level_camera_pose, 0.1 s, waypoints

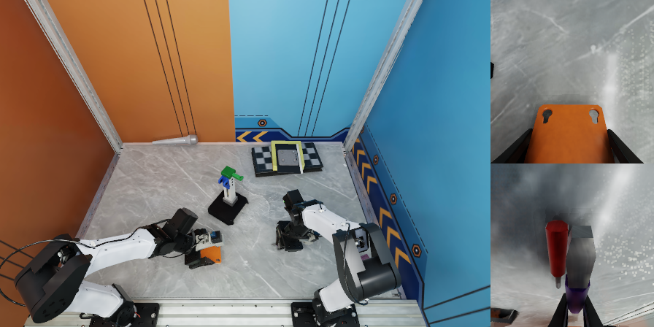R 119 860 338, -34 94 -6, 17 -1 -99, 14. L -124 850 310, 60 80 6, 13 -2 -99, 70. Camera 896, 0 77 64, 100 0 0
R530715334466594494517499401014 L469712328560580506513498401070

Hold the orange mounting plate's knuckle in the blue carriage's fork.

R528708337468594486539500408000 L468711327561579493488500401057
